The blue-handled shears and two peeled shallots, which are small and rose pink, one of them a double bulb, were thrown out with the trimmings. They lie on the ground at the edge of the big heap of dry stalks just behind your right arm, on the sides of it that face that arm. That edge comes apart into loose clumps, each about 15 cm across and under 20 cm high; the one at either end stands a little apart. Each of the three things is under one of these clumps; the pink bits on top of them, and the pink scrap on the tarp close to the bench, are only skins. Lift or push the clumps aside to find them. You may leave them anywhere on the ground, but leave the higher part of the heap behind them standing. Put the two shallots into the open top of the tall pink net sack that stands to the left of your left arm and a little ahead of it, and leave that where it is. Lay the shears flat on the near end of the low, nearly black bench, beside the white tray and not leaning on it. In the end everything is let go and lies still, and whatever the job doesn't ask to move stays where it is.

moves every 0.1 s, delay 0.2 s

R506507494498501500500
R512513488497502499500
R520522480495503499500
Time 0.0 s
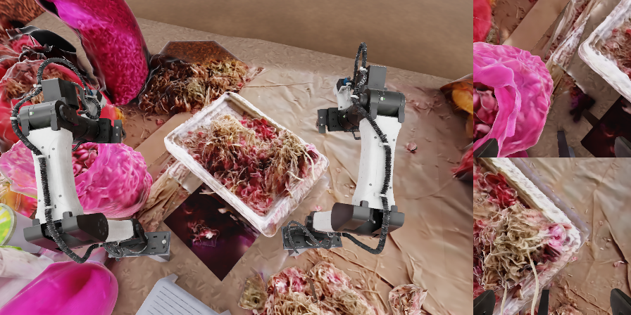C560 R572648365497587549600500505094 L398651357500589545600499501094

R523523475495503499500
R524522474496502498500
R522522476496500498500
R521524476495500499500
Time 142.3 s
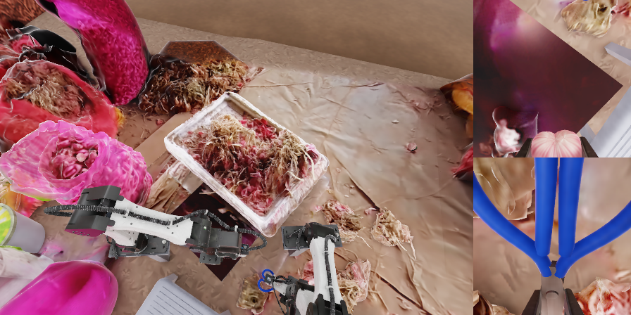C560 R546785253485599505544502590019 L480717282512599499490501401035

R491447501498501496500 L467468538504485498500
R492438502499501494500 L455465546505481499500
R495435505500500492500 L446468550506480502500
R498435511502499489500 L441471552506479505500
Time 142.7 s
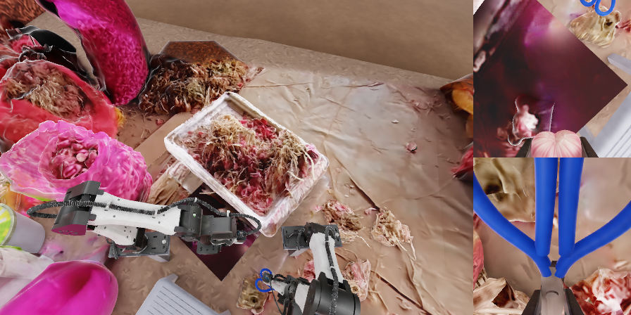C560 R541767251484599499548509587019 L478705292522598502504501400035

R500436518504498487500 L441471551506480506500
R498437523505499486500 L443469549506481506500
R494437522504499486500 L448463548506483504500
R487439522503500487500 L450460547507484503500
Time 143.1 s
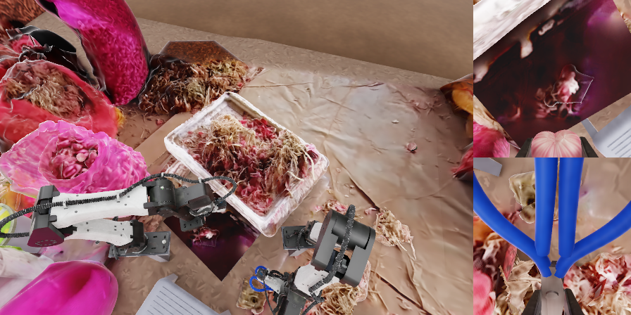C560 R534744253487599496552511585019 L463694309521597510531503405035

R483441524502501488500 L450461545506485503500
R483454526502500488500 L457471531505490504500
R485464524500499489500 L465481519503495504500
R486472521499497490500 L473487509502498504500
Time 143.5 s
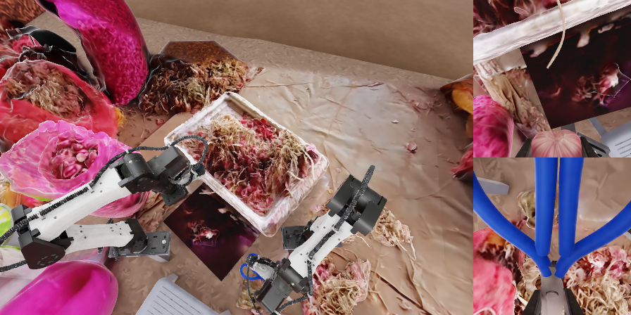C560 R524725261491600498559507580019 L449681327519596521554508416035

R489478512497496493500 L480491504501500503500
R483480510495496495500 L477486509502497501500
R478482512494497497500 L473481514502495500500
R471484518494498498500 L468477517504489499500
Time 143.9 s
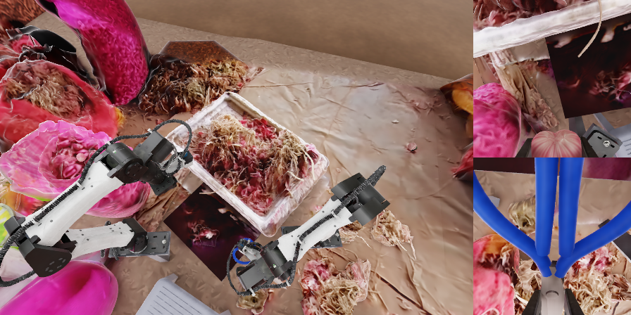C560 R520719270499600501561500579019 L442677330515596523558510419035

R469487520494497498500 L468477515505487499500
R469493521495496497500 L467480511504485500500
R468496521494496497500 L465480510505483500500
R467497521494496498500 L463479510506482500500
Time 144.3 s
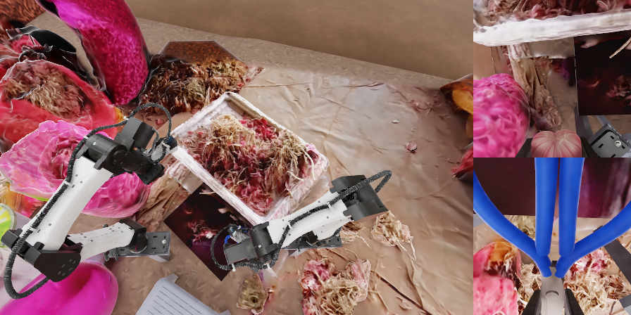C560 R511715281500600500564500576019 L431670338512594531572513432035

R466497522494496499500 L462480510506481500500
R465497522494496500500 L461480509506481500500
R464497523494497500500 L461481508506481500500
R464498523494497500500 L461482508506482501500
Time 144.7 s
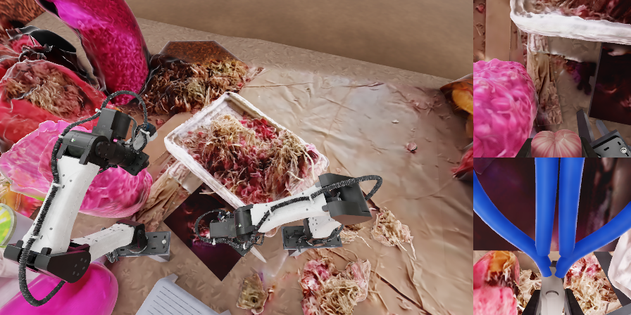C560 R503714292503600499565498576019 L419663343505592539587515453035

R463499524493497501500 L462483509506482501500
R464500524493498501500 L463484510506482500500
R464501525494498500500 L462486511506482500500
R464506524494498500500 L461489513505482499500
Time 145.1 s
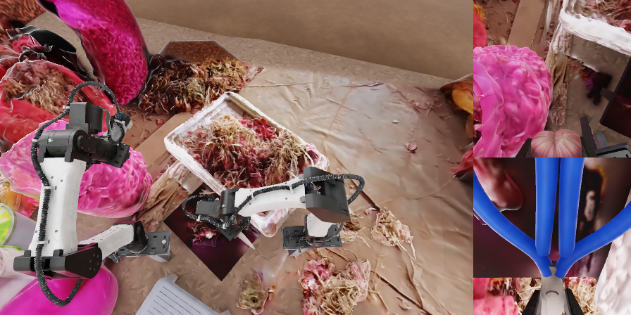C560 R493714303504600498566499575019 L405657345495589545595518476035

R464511523493498500500 L461489514505482499500
R473522515493498499500 L460491516504483498500
R479529507493498499500 L460492517504484498500
R484535498493498500500 L459495517503485498500
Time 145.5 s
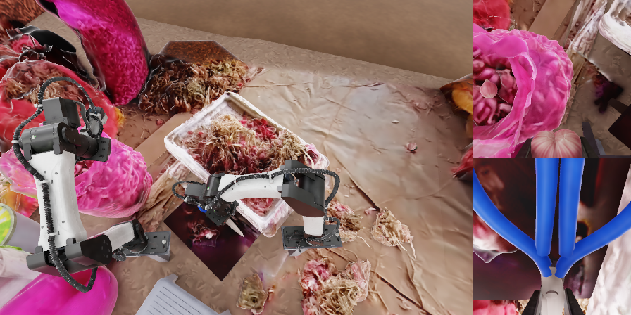C560 R485716312506600497567498574019 L393655346486589544598517497035

R482537495493499503500 L459497517503486498500
R481533495494499505500 L458498517504485498500
R484530495495500505500 L457498517504485498500
R485523495495500504500 L456498517504484498500
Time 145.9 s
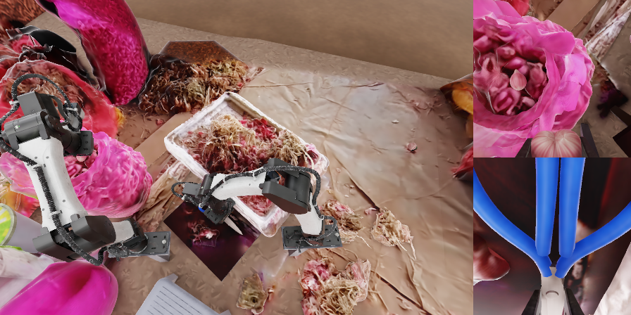C560 R485726314511599494566497575019 L377655348480590538597514518035

R485517495495500504500 L455498517504484498500
R486513494495500504500 L455502518504482498500
R487510494496500504500 L455506518504480498500
R488510494496501504526 L459515519503482498500
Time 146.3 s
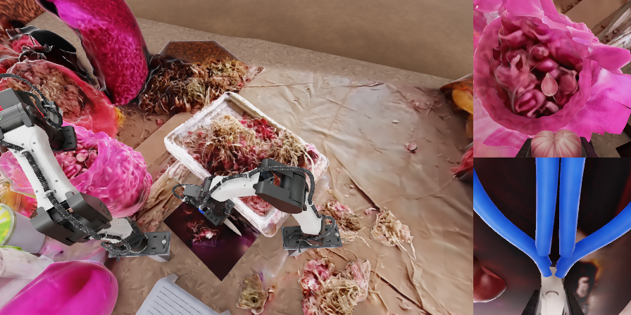C560 R484729314511599494566497575019 L365656350477591533594512533035

R489509494495500504526 L460521519502484498500
R490509494495500503515 L467529519501486498500
R492509494496500502500 L472531519501489498500
R494507496497500501500 L481525515502492499500
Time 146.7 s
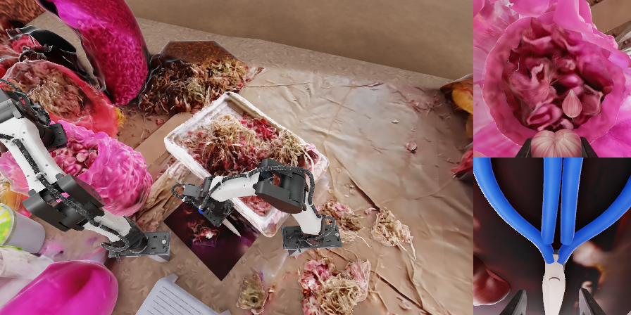C560 R483730314509599493566499575043 L354662354477593528588507548035

R495502498 L485527512501493499500
R496499499 L486527511501493499500
R497498500 L487527511500494499500
R498498500 L488526510500494499500
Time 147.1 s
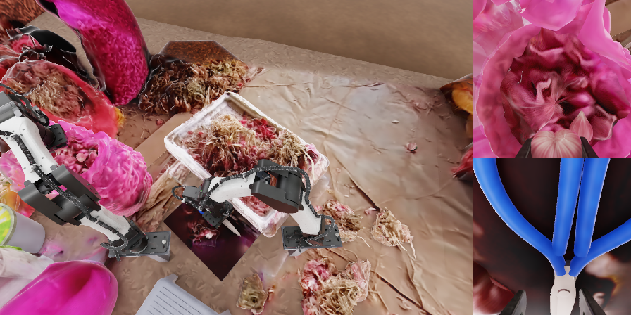C560 R482732313508599490566502575043 L350669357477594527584505554035

R498498501 L489522508500495499500
R498498501 L491520506500496500500
R498498501 L492519505500496500500
L494520504500497500500
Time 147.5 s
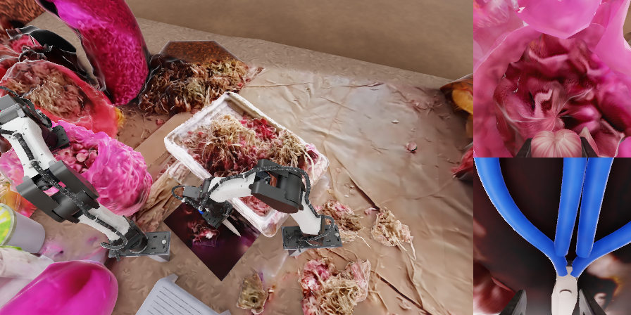C560 R481732313508599490566503575043 L348673359478594526583504556035

L495520503
L495520503
L495516503
L495511503
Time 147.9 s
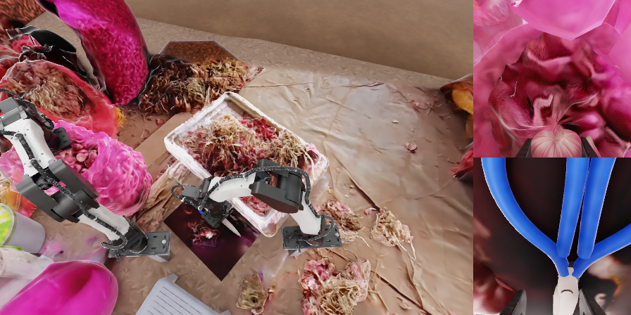C560 R481732313507599490566503575043 L348676359479594525582503557035

L495509503
L495509502500498501519
L496507501500498501519
L497504501500499501512
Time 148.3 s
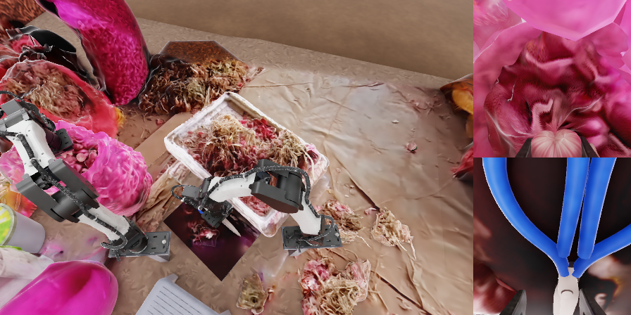C560 R481732313507599490566503575043 L347679360479594526582503557039

L498503500
L499502499
L499502499
L500502499
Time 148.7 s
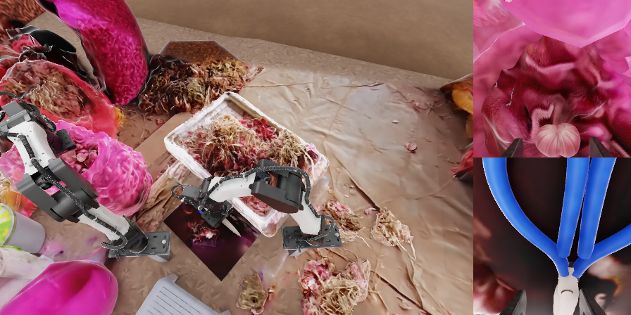C560 R481732313507599490566503575043 L346679360478594526581503558053

L500502499
L500502499
hold
hold
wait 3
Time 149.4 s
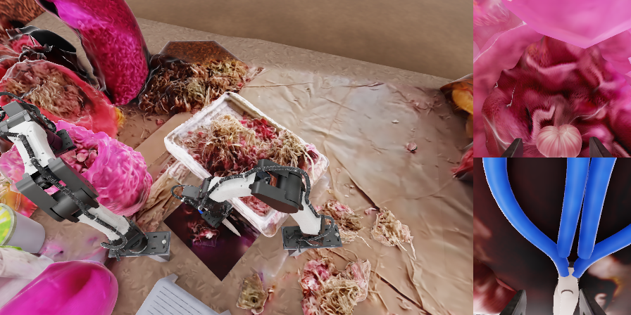C560 R481732313507599490566503575043 L346680360477594526581504558053

R501489500 L504490497500501501500
R501478501 L506479495501501502500
R493459503 L512459490503503504500
R486442505 L518439486505505507500
R479432506 L523418482508507510500
R490449503 L521431484506506508500
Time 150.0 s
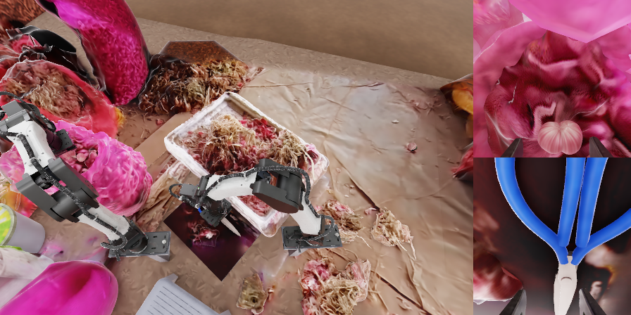C560 R478724314508599490566502575043 L347676359477594526581504558053

R495453501 L524432480505507508500
R506472498499501495500 L522456483501506504500
R505481499499501497500 L519469485500506503500
R509497498499501496500 L517477488500506503500
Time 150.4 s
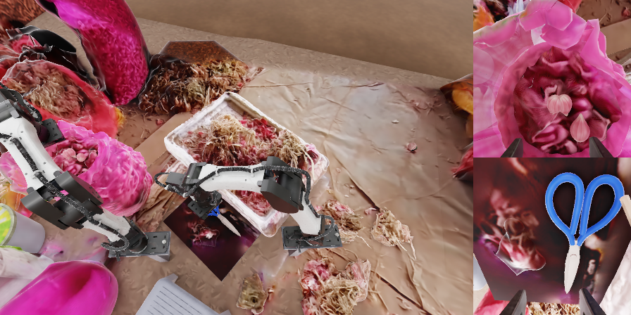C560 R470708316504599491565505575043 L349657356469589533582507557053

R509502497499501496500 L515481491500505503500
R506502498 L513480493501505503500
R504502499 L512480494502505503500
R504502499 L512480495502505503500
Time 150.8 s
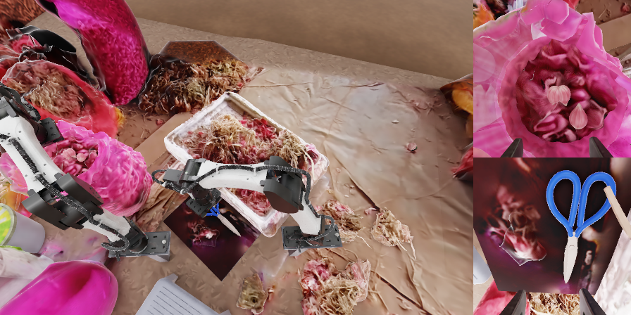C560 R472706315506599490566503575043 L351656355470590532582507556053

R503502499 L511482495502504503500
R503502499 L511481496502504503500
R502501500 L510484496502504503500
L507489497502503502500
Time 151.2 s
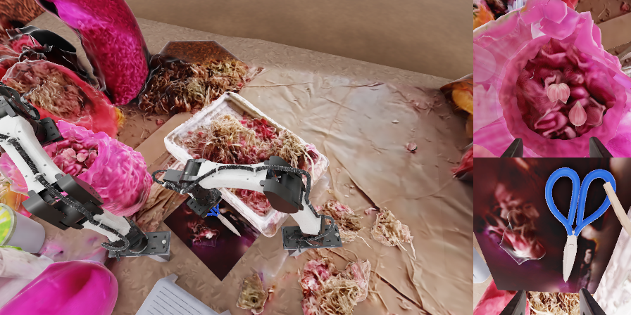C560 R472707315507599490566503575043 L352654354470590533583508555053

L504496498
hold
L500502502
L499502502
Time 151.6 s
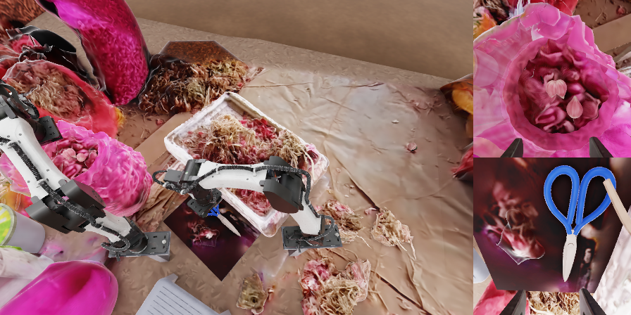C560 R473707315507599490566503575043 L354651353469588535584509553053

L499502502
L499502502
L499502502
L499502502
L499502501
L499502501
L499502501
L499502501
L499502501
L499502501
L499502501
L499502501
L499502501
L499502501
L499502502
L500502502
L500502502
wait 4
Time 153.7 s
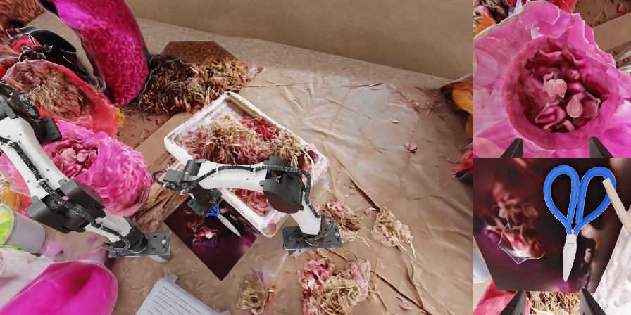C560 R473707315507599490566503575043 L354651353469589535584509553053

hold
hold
hold
hold
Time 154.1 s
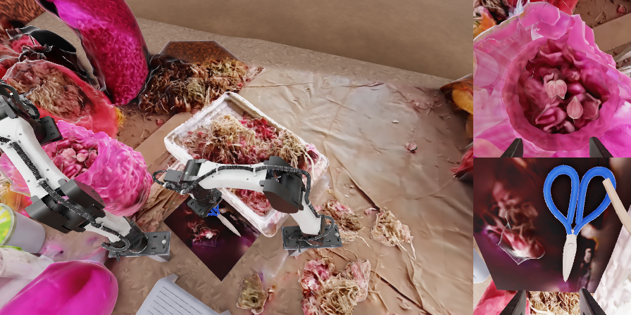C560 R473707315507599490566503575043 L354651353469588535584509553053

done
